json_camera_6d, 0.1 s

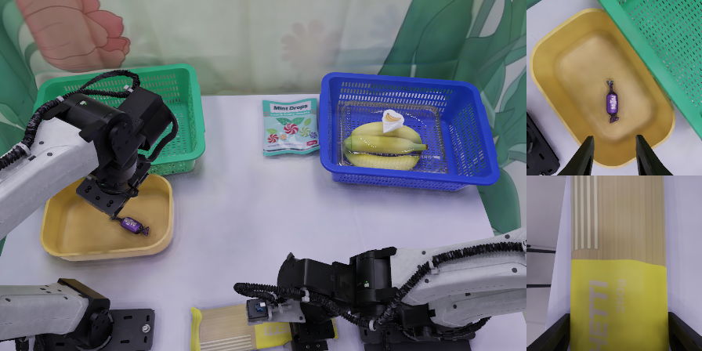R 39 257 722, -48 50 72, -15 -85 50, 82. L -256 31 700, -33 32 89, 47 -76 45, 39. Camera 768, 0 -50 -87
{"right": {"position": [0.039, 0.257, 0.722], "rotation": [-0.864, -0.129, -0.486, -0.152, -0.854, 0.497], "gripper": 0.082}, "left": {"position": [-0.256, 0.031, 0.700], "rotation": [-0.820, -0.564, -0.097, 0.471, -0.761, 0.446], "gripper": 0.039}}

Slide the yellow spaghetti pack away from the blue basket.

{"right": {"position": [0.033, 0.255, 0.721], "rotation": [-0.847, -0.147, -0.510, -0.149, -0.856, 0.494], "gripper": 0.094}, "left": {"position": [-0.256, 0.031, 0.700], "rotation": [-0.819, -0.565, -0.096, 0.472, -0.761, 0.446], "gripper": 0.040}}
